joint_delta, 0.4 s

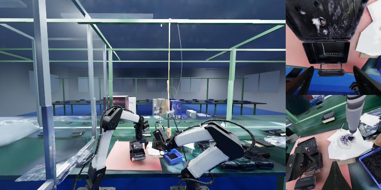R joints 48 57 23 -5 30 44, 252 -109 119, 82 15 -55, -3 -95 -32, 0. L joints -42 107 82 -64 1 -52, 260 26 87, 1 -2 -100, 18 -98 2, 93. Camera -417 4 562, 100 -1 -6, -1 -100 0

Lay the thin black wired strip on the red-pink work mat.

R537592588558829369500 L502515499502486494501
